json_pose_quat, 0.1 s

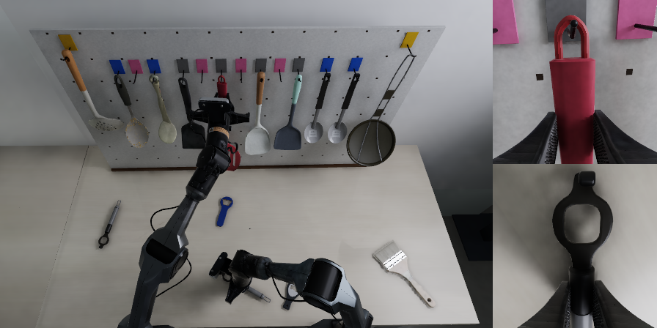R 165 13 17, 0 1 -100, 84 -54 0, 17. L 579 55 460, 100 -9 -4, -9 -100 -1, 25. Camera -115 23 1181, 54 -3 -84, -4 -100 1
{"right": {"position": [0.165, 0.013, 0.017], "rotation": [0.003, -0.876, -0.482, -0.002], "gripper": 0.017}, "left": {"position": [0.579, 0.055, 0.460], "rotation": [0.028, 0.720, -0.034, 0.693], "gripper": 0.025}}

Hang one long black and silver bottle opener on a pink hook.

{"right": {"position": [0.165, 0.013, 0.027], "rotation": [0.004, -0.877, -0.480, -0.005], "gripper": 0.000}, "left": {"gripper": 0.044}}
